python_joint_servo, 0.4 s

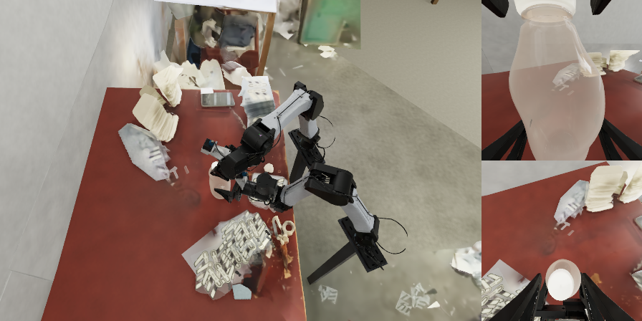R joints 25 111 108 -65 40 55, 443 -145 226, 54 -45 -71, -64 -77 1, 60. L joints -41 128 60 65 -1 0, 430 -147 107, 76 -65 -5, -65 -76 -1, 92. Camera 535 353 1079, -18 -49 -85, -94 35 0
right.servo_j([0.430, 1.930, 1.890, -1.138, 0.690, 0.968])
right.gripper.move(0.060)
left.servo_j([-0.724, 2.232, 1.042, 1.135, -0.012, -0.006])
left.gripper.move(0.092)

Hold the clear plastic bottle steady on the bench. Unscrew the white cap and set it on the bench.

right.servo_j([0.429, 1.944, 1.902, -1.146, 0.683, 0.965])
right.gripper.move(0.033)
left.servo_j([-0.724, 2.232, 1.043, 1.124, -0.022, -0.007])
left.gripper.move(0.065)
